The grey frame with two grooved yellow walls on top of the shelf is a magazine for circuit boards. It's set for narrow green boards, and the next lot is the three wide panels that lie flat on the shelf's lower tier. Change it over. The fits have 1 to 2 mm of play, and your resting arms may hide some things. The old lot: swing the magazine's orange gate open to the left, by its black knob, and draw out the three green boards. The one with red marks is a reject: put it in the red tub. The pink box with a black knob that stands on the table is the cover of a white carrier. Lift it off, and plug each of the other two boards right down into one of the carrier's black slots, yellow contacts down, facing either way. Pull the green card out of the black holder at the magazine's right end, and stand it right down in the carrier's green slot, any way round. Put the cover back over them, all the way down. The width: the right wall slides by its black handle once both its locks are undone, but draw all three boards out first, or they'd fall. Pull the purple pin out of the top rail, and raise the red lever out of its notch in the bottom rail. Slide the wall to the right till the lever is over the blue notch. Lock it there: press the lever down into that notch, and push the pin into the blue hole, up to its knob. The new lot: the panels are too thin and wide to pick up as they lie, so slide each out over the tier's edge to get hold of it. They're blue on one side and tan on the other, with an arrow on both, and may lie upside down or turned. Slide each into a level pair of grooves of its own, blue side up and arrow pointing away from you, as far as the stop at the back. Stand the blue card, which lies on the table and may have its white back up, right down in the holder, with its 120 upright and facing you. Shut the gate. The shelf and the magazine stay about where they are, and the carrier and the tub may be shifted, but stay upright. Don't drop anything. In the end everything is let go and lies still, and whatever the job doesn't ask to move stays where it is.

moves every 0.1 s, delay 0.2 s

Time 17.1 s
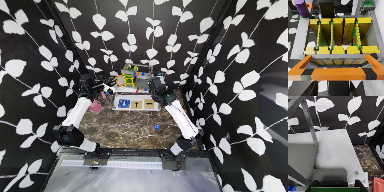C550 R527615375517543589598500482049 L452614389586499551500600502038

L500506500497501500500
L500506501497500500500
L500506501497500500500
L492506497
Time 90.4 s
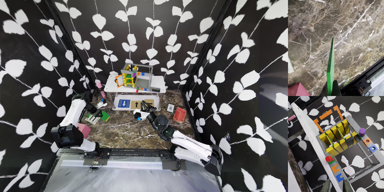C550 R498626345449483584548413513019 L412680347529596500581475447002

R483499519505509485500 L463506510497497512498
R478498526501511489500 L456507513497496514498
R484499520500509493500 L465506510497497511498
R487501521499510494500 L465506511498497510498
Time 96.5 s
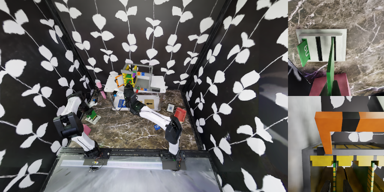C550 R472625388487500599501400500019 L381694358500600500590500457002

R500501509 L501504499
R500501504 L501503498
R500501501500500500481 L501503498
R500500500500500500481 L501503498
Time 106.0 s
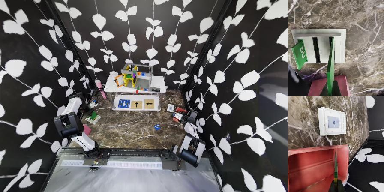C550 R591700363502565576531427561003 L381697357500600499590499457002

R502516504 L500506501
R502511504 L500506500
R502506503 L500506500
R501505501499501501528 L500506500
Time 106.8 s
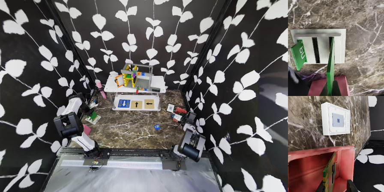C550 R592705365503562578530425559029 L381697357500600499590499457002

R499504499 L500506500
L500506500
L500506500
L500506500
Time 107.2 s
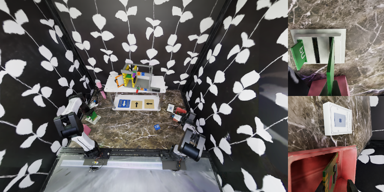C550 R592706365503563578530425559029 L381697357500600500590499457002

L500506500
R501495494 L500506500
R501492489 L500506500
R500489486 L500506500
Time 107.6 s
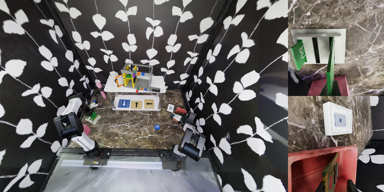C550 R591706364503563578531425559030 L381697357500600500590500457002

R499490488 L500506500
R497493489 L500506500
R495496489498498501500 L500506500
R496495488 L500506500
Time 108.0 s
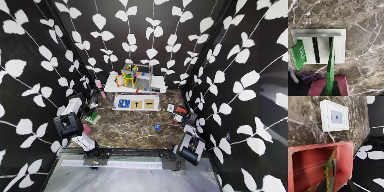C550 R592703362505562578532425557030 L381697357500600500590500457002

R495494488 L500506500
R495495489499497500500 L500506500
R494495489498497500500 L500506500
R494497491498497500500 L500506500
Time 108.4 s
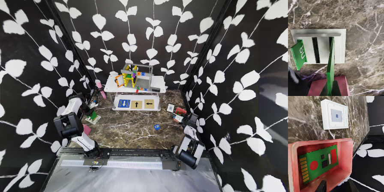C550 R593701359506562578533425557030 L381697357500600500590500457002

R495498493499497500500 L500506500
R496499495499497500500 L500506500
R496499496499497500500 L500506501
R496499497500497500500 L500506500
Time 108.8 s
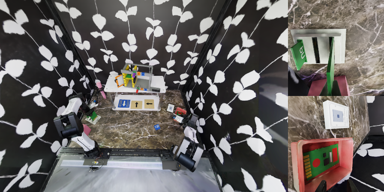C550 R592700358506563577533426558030 L381697357500600500590500457002

R496498498500497500500 L500506500
R497498498 L500506500
R498499499 L500506500
L500506500
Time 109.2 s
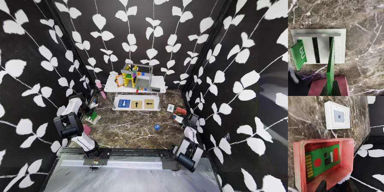C550 R592700357505563577532426559030 L381697357500600500590500457002

L500506500
L500506500
L500506500
L500506500
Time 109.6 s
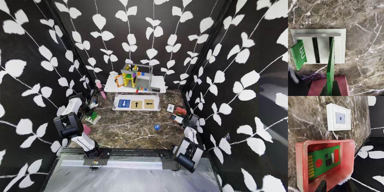C550 R591700357503564577531426560030 L381697357500600500590500457002

L500506500
L500506500
L500506500
L500506500
L500506500
R490491494497501496488 L500506501
R479483487495501492488 L500506501
R477481485494502491494 L500506501
R478478489496503491500 L499506501
R482480491496504492500 L499506501
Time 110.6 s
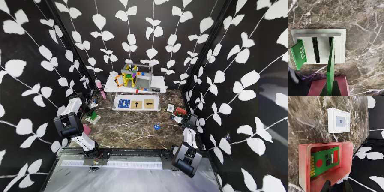C550 R587696355505563577526425560018 L381697357500600500590500457002

R480476494498504491500 L499506501
R480471496501504490500 L500506501
R480469498503504490500 L500506501
R482469498504505490500 L500506501
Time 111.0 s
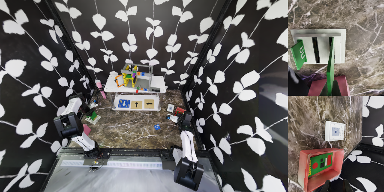C550 R577687354508562578516422561018 L381697357500600500590500457002

R491478498503506492500 L499506501
R491477499504506493500 L499506501
R488474501505505493500 L499506501
R479467502507503493500 L500506501
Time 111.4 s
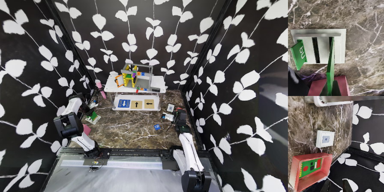C550 R568678355510558581507419558018 L381697357500600500590500457002

R486470502507504494500 L500506501
R486473502507503496500 L500506501
R482476502506501498500 L499506501
R485481502505501499500 L499506501
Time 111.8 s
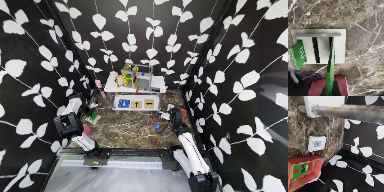C550 R559670355510553584500416554018 L381697357500600500590500457002

R481478504506499500500 L500506501
R478478504506498499500 L500506501
R481481504505498499500 L500506501
R483474505508503498500 L499506501
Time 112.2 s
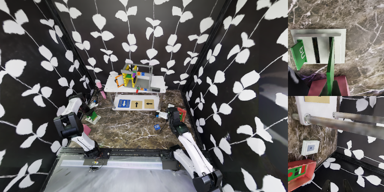C550 R552665356506549587496413549018 L381697357500600500590500457002

R485467506510508496500 L499506501
R481460506512509496500 L499506501
R481461506512507498500 L500506501
R481469506510505499500 L500506501
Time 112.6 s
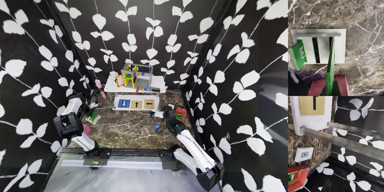C550 R542659357503545589490411545018 L381697357500600500590500457002

R477472505509501500500 L500506501
R472472506509499501500 L499506501
R472466507512501502500 L500506501
R472460509514503503500 L500506501
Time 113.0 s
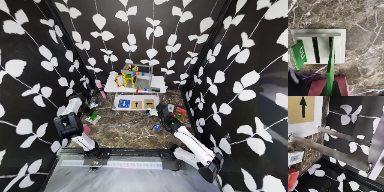C550 R533652358503540591485410540018 L381697357500600500590500457002

R473455510516505503500 L500506501
R482460509514506503500 L499506501
R481462509513505504500 L499506501
R477464508513503504500 L499506501
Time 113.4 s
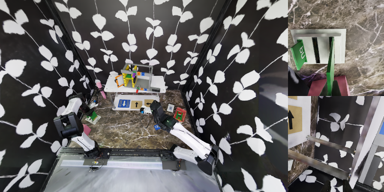C550 R522644360499532595484406532018 L381697357500600500590500457002

R468462508513501504500 L500506501
R475469506511501504500 L500506501
R475468507511501505500 L500506501
R474467507511501505500 L499506501
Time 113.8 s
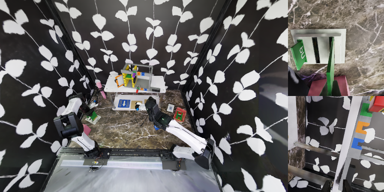C550 R513637363497524597485404523018 L381697357500600500590500457002

R466464508511500506500 L499506501
R474470506509501505500 L500506501
R475471507509501506500 L500506501
R473471507509501506500 L500506501
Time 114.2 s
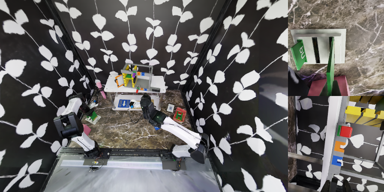C550 R503630366494517598487402516018 L381697357500600500590500457002

R467469508509500507500 L499506501
R463469509509500508500 L499506501
R463470509508500508500 L499506501
R470473507507500508500 L500506501
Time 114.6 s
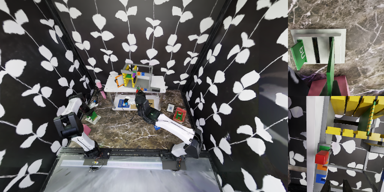C550 R493624369490511599489401510018 L381697357500600500590500457002

R472476508506500507500 L500506501
R474479508506500507500 L500506501
R474481508505500507500 L499506501
R476485505504499506500 L499506501
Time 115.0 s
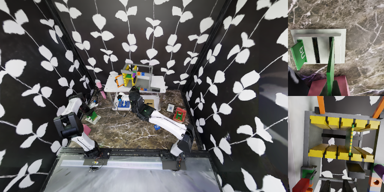C550 R483618373488506599494400505018 L381697357500600500590500457002

R480487503504499505500 L500506501
R486489504503500505500 L500506501
R490491506503500504500 L500506501
R492493507502501504500 L499506501
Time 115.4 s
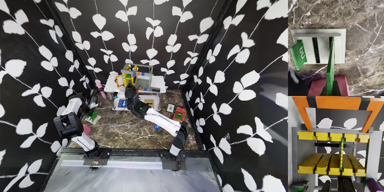C550 R477614376487503599497400502018 L381697357500600500590500457002

R494495509502501503500 L499506501
R494495509502501503500 L499506501
R495496509502501503500 L500506501
R497496509502502503500 L500506501
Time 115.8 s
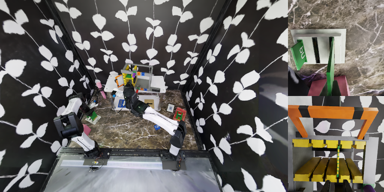C550 R474613377486502599498400501018 L381697357500600500590500457002

R497496507502501503500 L500506501
R498496504502501503500 L500506501
R498495503502501503500 L499506501
R499496502502501503500 L499506501
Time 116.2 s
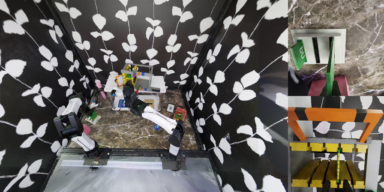C550 R474613379486502599498400501018 L381697357500600500590500457002

R499495502502501503500 L499506501
R499496502502502502500 L500506501
R499496502 L500506501
R500498501 L500506501
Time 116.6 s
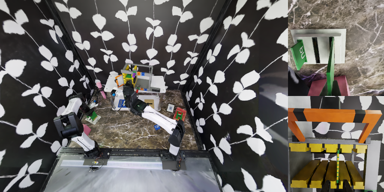C550 R473613379486501599499400501018 L381697357500600500590500457002

R501498500 L499506501
R502498500 L499506501
L500506501
L500506501
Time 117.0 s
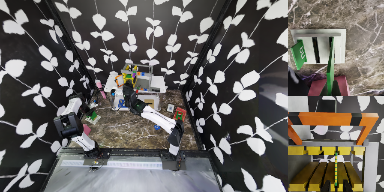C550 R473613380486499599500400500018 L381697357500600500590500457002

L500506501
L499506501
L499506501
L500506501
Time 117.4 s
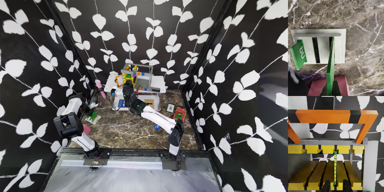C550 R473612380487499599500400499018 L381697357500600500590500457002

L500506501
R499501504 L500506501
R498501507 L499507501
R498501509 L500507501
R498502511 L500507501
R498503510 L500507501
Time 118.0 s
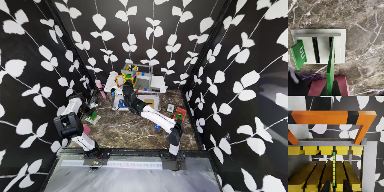C550 R473612381488499599501400499018 L381697357500600500590500457002

R497504510 L499507501
R497504508 L499507501
R496504505498497499500 L500507501
R496504502498497499500 L500507501
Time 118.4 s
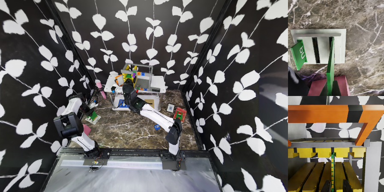C550 R473611384490498599502400498018 L381697357500600500590500457002

R496505501498497499500 L500507501
R496506501498497499500 L499507501
R496506501499498499500 L500507501
R497505501 L500507501
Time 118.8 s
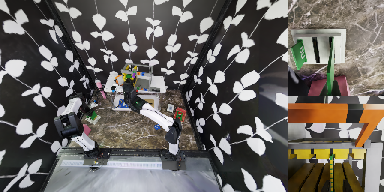C550 R473611385489498599501400499018 L381697357500600500590500457002

R498504501 L500507501
R499504501 L499507501
R500503500 L499507501
R500503500 L500507501
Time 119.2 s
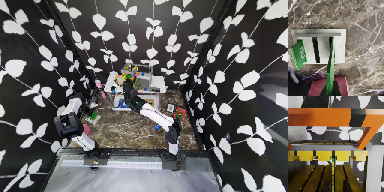C550 R473611385487499599501400499018 L381697357500600500590500457002

R500503500 L500507501
R500503500 L500507501
R500503500 L499507501
L499507501
L500507501
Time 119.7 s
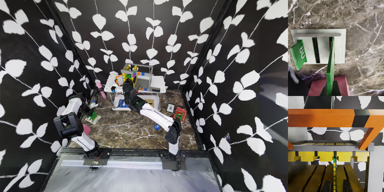C550 R473612385487499599501400499018 L381697357500600500590500457002

L500507501
R500498500 L500507501
R500498500 L499507501
R500498500 L500507501
R500498504 L500508501
R499497508 L499509501
R499497511 L499508501
R498495513 L499508501
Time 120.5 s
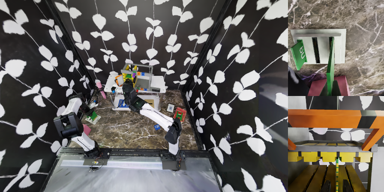C550 R472613386488500599500400500018 L381697357500600500590500457002

R498493512 L500509501
R498493511 L500508501
R498494507 L500509501
R499496504 L500509501
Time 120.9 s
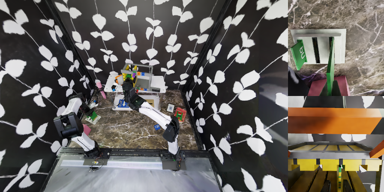C550 R472613390489499599500400499018 L381697357500600500590500457002

R498497501500498500482 L499509501
R499496500500498500482 L499508501
R499498500499499499495 L499508501
L500508501
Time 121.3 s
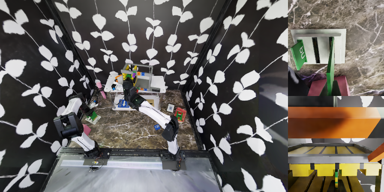C550 R472612391488499599501400499004 L381697357500600500590500457002

L500508502
L500508501
L499508501
L499508501
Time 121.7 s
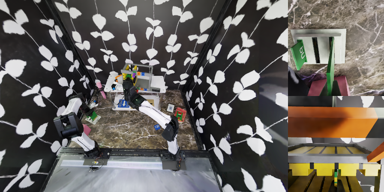C550 R472612391488500599500400500003 L381697357500600500590500457002

L500508501
L500508501
R499500495 L499508501
R498500491 L499508501
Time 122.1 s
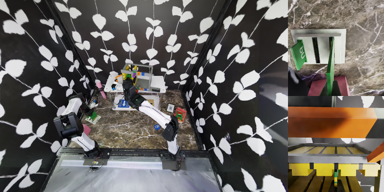C550 R472612391488500599500400500003 L381697357500600500590500457002

R497500482 L500508501
R498501474 L500508502
R495501463 L500508501
R494501456 L499508501
R494501455 L499508501
R494501455 L499508501
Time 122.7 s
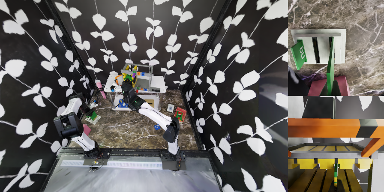C550 R471612386488499599500400499003 L381697357500600500590500457002

R496501467 L500508501
R497500469 L500508501
R497500471 L500508501
R497501469 L499508501
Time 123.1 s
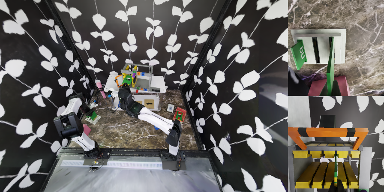C550 R468612375489499599500400499003 L381697357500600500590500457002

R498500475 L499508501
R498500478 L499508501
R499500480 L500508502
R499500480 L500508502
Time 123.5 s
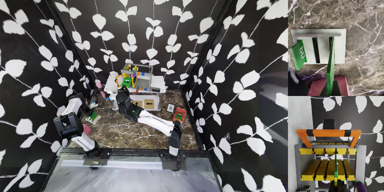C550 R467612369489499599500400499003 L381697357500600500590500457002

R499500480 L500508501
R501499482 L499508501
R501498482 L499508501
R503496482 L499508501
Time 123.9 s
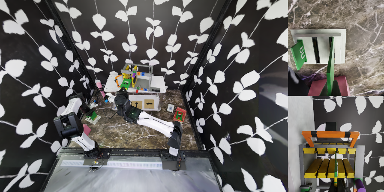C550 R466613366489500599500400500003 L381697357500600500590500457002

R507493486 L500508501
R509492489 L500508501
R511491492 L500508501
R512490492500502503498 L499508501
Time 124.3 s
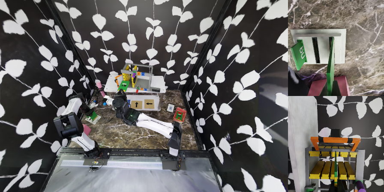C550 R463615363486500599498400500003 L381697357500600500590500457002

R512490492500502503498 L499508501
R512490492500502503498 L499508501
R511490494 L500508501
R508493496 L500508501
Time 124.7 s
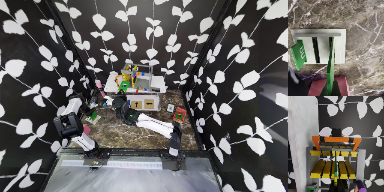C550 R463615362486501599498400501003 L381697357500600500590500457002

R503499499 L500508501
R499504500 L499508501
R497505500 L499508501
R497504501 L499508501
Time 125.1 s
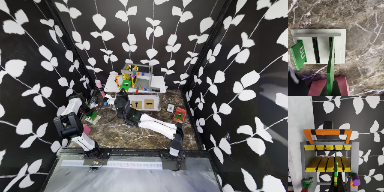C550 R466611360488500599502400500003 L381697357500600500590500457002

R497502501 L500508501
R498502501 L500508501
R498501501 L500508501
R498502501 L499508501
R498501501 L499508501
R498501501 L500508501
R498501501 L500504501
R498501501 L500499501
R498501501 L499495499500500499498
R498501501 L497491498502499499498
L496493498
L495496497503499499498
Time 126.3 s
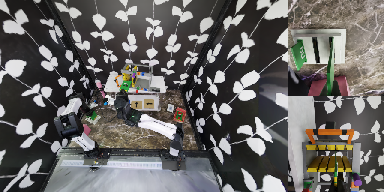C550 R466612360488500599501400500003 L381697357500600500590500457002

L496497497503500499498
R501498500 L498495499503500499498
R501498500 L500492500503501500498
R501498500 L500491500
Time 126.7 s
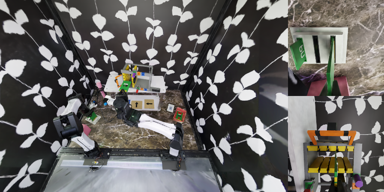C550 R466613361488500599500400500003 L380699356502600501591499459002

R501498500 L500491500
R501498500 L500490500
R501498500 L500490500
R501498500 L499491500
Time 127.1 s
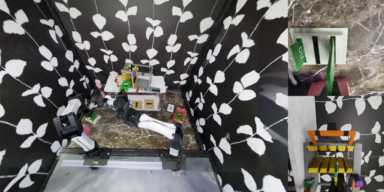C550 R466613361488500599500400500003 L380699356502600501591499458002

R501498500 L499493500
L499496500
L499497500
L499498501
